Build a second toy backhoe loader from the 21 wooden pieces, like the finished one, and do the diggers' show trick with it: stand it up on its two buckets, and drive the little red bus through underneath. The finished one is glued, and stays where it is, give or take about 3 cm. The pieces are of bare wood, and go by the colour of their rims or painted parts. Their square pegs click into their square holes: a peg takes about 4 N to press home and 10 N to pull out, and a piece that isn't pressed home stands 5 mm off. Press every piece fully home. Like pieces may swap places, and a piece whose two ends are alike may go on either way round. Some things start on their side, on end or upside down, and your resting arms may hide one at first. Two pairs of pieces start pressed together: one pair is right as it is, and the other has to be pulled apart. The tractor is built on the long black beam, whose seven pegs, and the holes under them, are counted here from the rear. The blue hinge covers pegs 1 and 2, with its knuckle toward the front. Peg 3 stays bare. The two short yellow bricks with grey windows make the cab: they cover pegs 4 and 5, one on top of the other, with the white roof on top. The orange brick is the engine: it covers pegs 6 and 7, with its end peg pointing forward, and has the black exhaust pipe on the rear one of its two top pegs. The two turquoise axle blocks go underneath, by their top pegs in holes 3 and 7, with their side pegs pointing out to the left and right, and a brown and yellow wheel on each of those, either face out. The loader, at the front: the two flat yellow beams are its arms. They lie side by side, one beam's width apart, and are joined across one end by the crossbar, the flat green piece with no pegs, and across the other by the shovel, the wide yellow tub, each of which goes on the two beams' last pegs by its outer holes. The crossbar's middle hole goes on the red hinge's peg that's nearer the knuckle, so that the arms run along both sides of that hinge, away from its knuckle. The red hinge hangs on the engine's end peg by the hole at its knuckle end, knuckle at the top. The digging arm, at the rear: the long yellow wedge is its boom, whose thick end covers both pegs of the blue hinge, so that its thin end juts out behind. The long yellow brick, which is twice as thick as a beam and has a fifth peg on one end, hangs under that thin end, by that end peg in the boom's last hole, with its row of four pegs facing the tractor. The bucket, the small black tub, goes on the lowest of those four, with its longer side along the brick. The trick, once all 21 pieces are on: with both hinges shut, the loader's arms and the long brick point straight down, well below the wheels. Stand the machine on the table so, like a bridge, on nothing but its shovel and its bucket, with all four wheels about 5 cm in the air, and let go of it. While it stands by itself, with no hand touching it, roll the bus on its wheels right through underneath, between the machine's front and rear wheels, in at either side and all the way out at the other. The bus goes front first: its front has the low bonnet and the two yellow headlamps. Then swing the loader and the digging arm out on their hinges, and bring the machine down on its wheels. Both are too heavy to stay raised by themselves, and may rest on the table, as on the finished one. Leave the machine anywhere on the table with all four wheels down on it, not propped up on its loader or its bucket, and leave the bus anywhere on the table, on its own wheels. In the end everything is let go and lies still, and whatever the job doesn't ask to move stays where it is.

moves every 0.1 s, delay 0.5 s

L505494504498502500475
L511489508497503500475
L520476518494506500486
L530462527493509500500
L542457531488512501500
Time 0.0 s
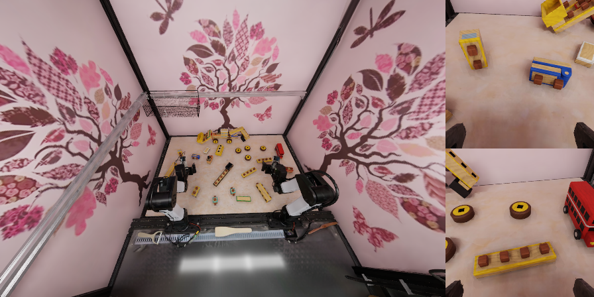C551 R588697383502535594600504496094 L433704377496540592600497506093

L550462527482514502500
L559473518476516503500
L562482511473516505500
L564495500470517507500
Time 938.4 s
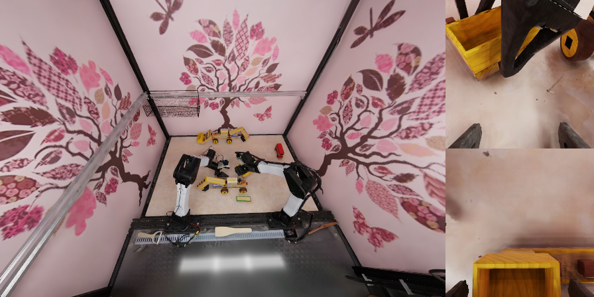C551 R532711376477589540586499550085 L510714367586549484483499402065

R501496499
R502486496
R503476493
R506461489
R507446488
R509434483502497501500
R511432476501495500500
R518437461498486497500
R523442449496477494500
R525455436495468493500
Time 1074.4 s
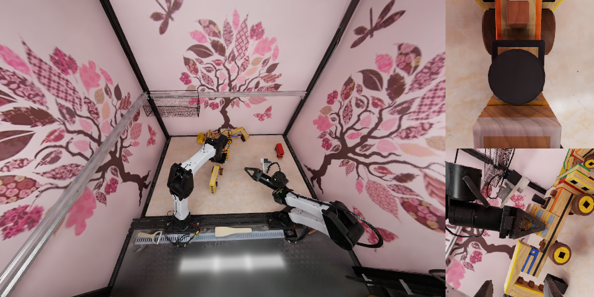C551 R535666350415502553526589539042 L493684370510596527597497477031

L499511496496500502490
L499513496496500502490
L499514495495500502490
L499516494495500502490
L498516494495500502490
L499516494495500502490
L499515495495500503490
L499515495495500503490
L499515495495500503490
L499515495495500503490
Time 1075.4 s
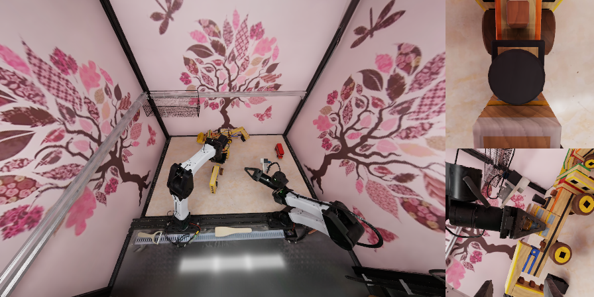C551 R535666350415502553526589539042 L493684370510596528597497477031

L499515495495500502490
L499515495495500503490
L499515495495500503490
L499515495495500502490
L499515495495500502490
L499515495495500503490
L499515495495500502490
L499515495495500502490
L499515495495500503490
L499515495495500502490
L499515495495500502490
R503501508500502498530 L499515495495500503534
R505502516501504495530 L499515495495500503534
R511505533500509489516 L499515494494500502529
R514511544499512484500 L498516492493500503500
R524518555497516478500 L497516491493500503500
R531524560496518473500 L497516491493500503500
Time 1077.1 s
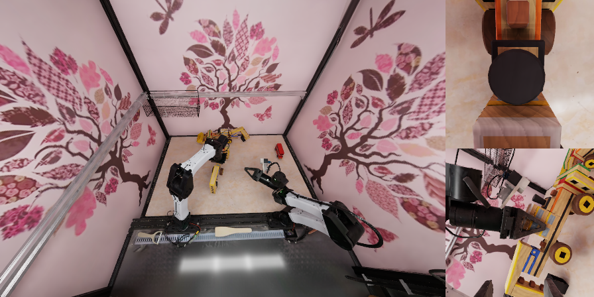C551 R535666351415501553526589539056 L493684370510596528597497477035

R541529561493519470500 L497510489493500503500
R546532559491518468500 L496503487492500503500
R553536553489517467500 L496492485492500503500
R557539548487515466500 L495482483492500503500
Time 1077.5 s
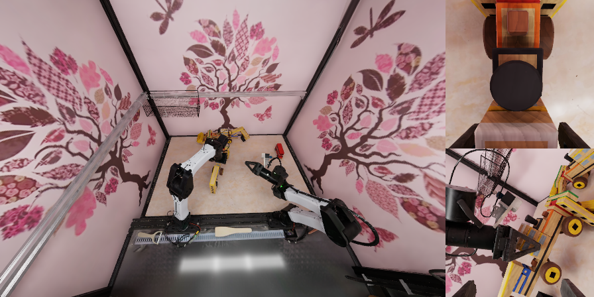C551 R539663361421505561536585539071 L493684371510595529597496477064

R562541540484513466500 L495478481492500504500
R565541535482511467500 L493479478491501504500
R569541526480509468500 L493487478490501505500
R571541519478508469500 L492495478489501505500
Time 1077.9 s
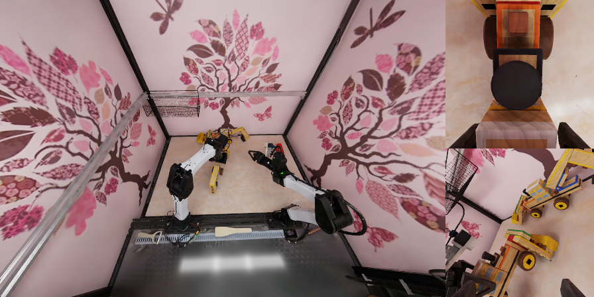C551 R551664382438523575563572529071 L493683371510595530597496477064

R573542509475505470500 L493505480489500506500
R574541503473504471500 L494512483489500506500
R576541493470502473500 L496515485490501505500
R576541485468500475500 L497515488491501504500
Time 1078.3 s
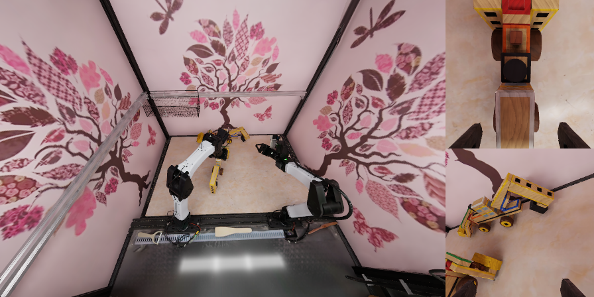C551 R573669401465548580587548509071 L494670371512594532597495477064

R570546478468498479500 L497515489491501504500
R563550473469497483500 L497515489491501504500
R539556475474496489500 L497515489491501504500
R520557481481496494500 L498514489491501504500
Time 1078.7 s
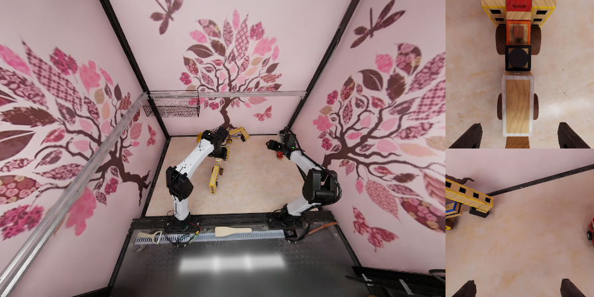C551 R597675409487568573597523496071 L493667369511595531597496478064

R505549487487497498500 L498514489491501504500
R499542490491498499500 L499513491492501503500
R497534491493499500500 L500514493493501503500
R496527491493499500500 L500514493493501503500
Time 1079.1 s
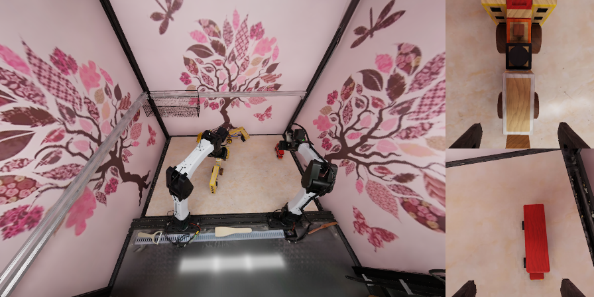C551 R620685408503583556600502491071 L493667369511595530597496478064

R496522492494500501500 L500514493493501503500
R496521491493500501500 L500514493493501503500
R496522490493500501500 L500514494493501503500
R496522490493500501500 L500514493493501503500
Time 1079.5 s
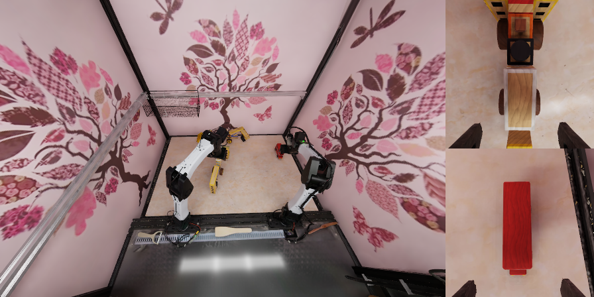C551 R622693407504586551600499494071 L492667368510595529597497478064

R496521490493500502500 L501513495494501502500
R496522490493501502500 L501513496494501502500
R495522490493500502500 L501513496494501502500
R495522490493500502500 L501513496494500502500
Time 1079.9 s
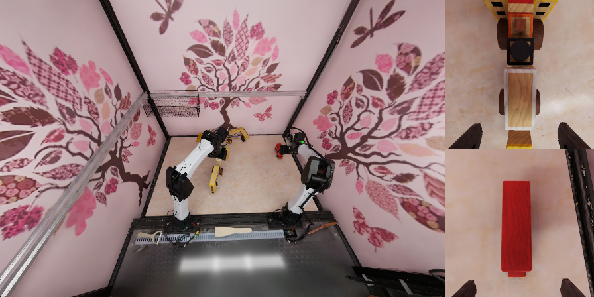C551 R622693407504585552600498495071 L492667367510595529597497478064

R495522490493500502500 L502513496495500502500
R495522490493500502500 L502513496495500502500
R495522490493500502500 L502513496495501502500
R496520490493501502500 L501513497495500502500
R497514492495501501500 L501513497495500502500
R498506494497501501500 L501513497495500502500
R499503495 L500513497495500502500
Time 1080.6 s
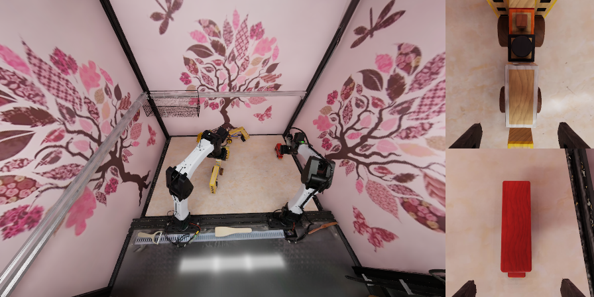C551 R622693407504586552600498495071 L492667367509596528597497478064

R499502496 L501513497495500502500
R499502496 L500512497495500502500
R498502496 L501512497495500502500
R498502496 L501512497495500502500
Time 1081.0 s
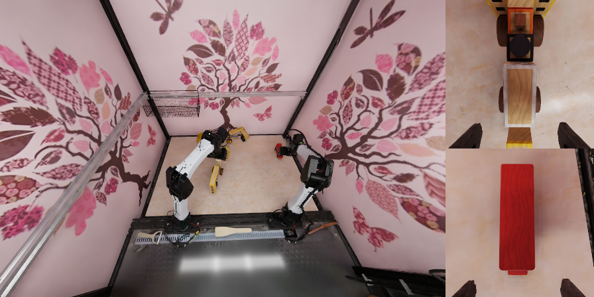C551 R621698406503588548600499495071 L492667367509596528597497478064

R499502496 L500511497495500502500
R499502496 L501511497495500502500
R499502496 L501510497496500501500
R498502496 L501510497496500501500
R499502496 L501509498496500501500
R499502496 L501509498496500501500
R499502496 L501509498496500501500
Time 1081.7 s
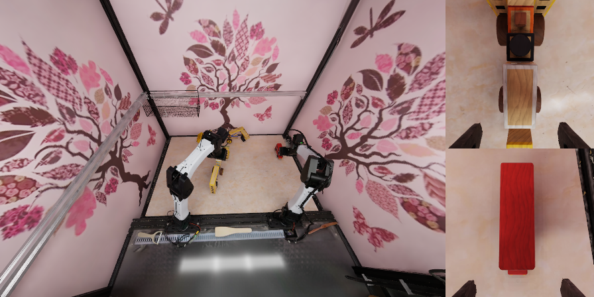C551 R621698406503588548600499495071 L492668367509596527597497478064

R498502496 L501509498496500501500
R498502496 L501509498496500501500
R499502496 L501508498496500501500
R499502496 L500505498
R499502496 L500501498
R499502496
R499502496
R499502497
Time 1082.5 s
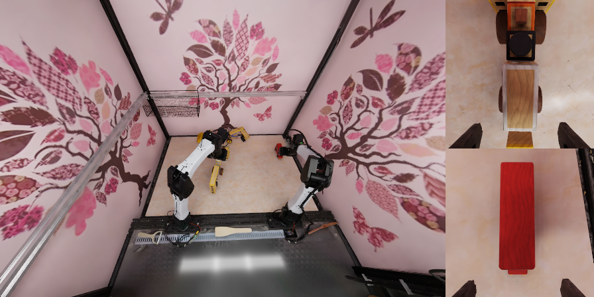C551 R621698406503588548600499495071 L492670367508596525597498478064

R499501497
hold
hold
hold
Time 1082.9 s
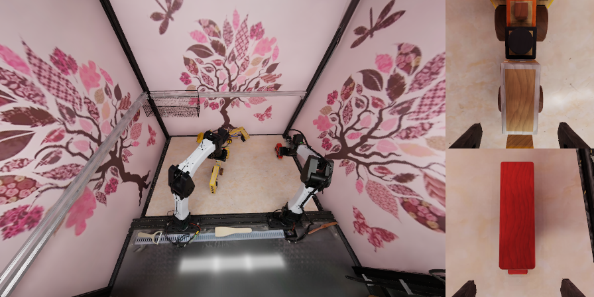C551 R621698405503588547600499495071 L492671366507597523598498478064

hold
hold
R498503504
R497508508
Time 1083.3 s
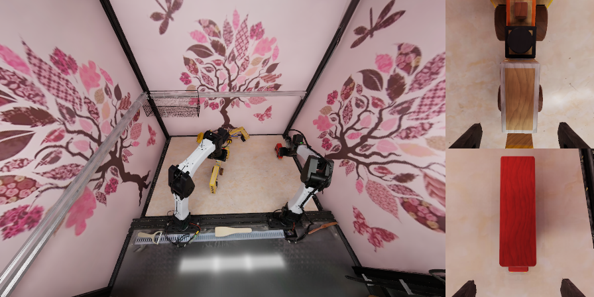C551 R621699405503589546600500494071 L492671366507597523598498478064

R498515516
R498522524
R499523528
R501516532504499499500
R501505530506499498500
R502499527506499498500
R501497522506499498500
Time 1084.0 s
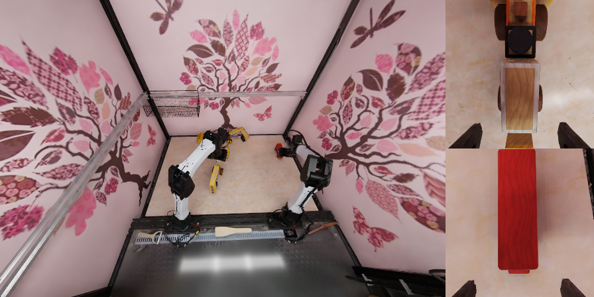C551 R621703405503590544600500494071 L492671366507597523598498478064

R501497519505499498500
R500496516505499498500
R500494515504499499500
R499493514504499499500
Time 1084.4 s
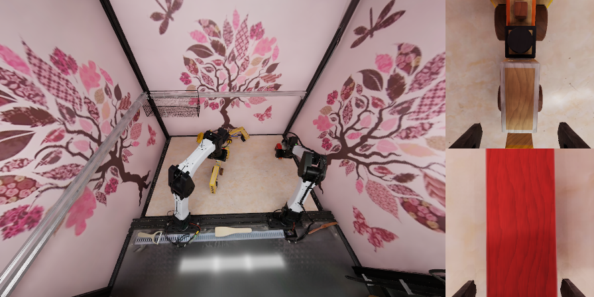C551 R621712410502591542600500494071 L492671366507597523598498478064

R499493514504499499500
R499494513504499499500
R499494512504499499500
R499494512504499499500
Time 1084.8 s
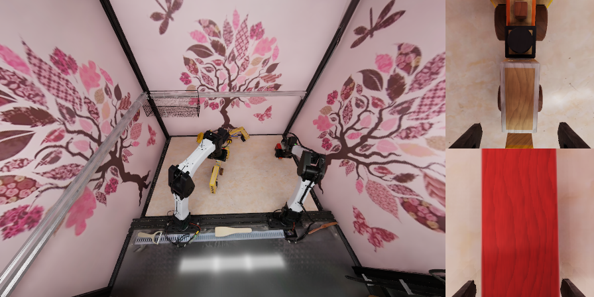C551 R621713411503591542600500494071 L492671366507597523598498478064

R499494512504499499500
R499494512504499499500
R499494512504499499500
R499495511503499499500
R499495510
R500495509
R500495508
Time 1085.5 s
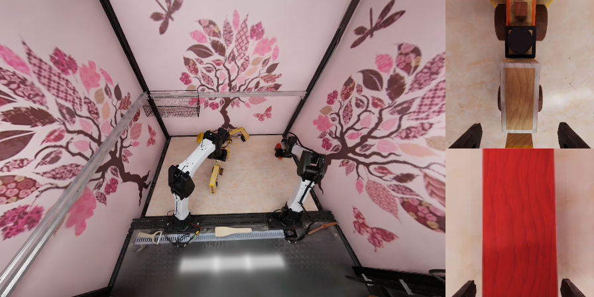C551 R621713412503590543600500494071 L492671366507597523598498478064

R500495508
R500496508
R500496508
R500496508
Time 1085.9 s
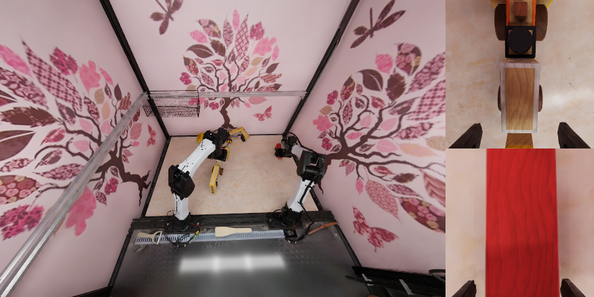C551 R621712413503590544600500494071 L492671366507597523598498478064

R500496508
R500496508
R500496507
R500497504
R500498503
R500498503
R500498503
R500498503
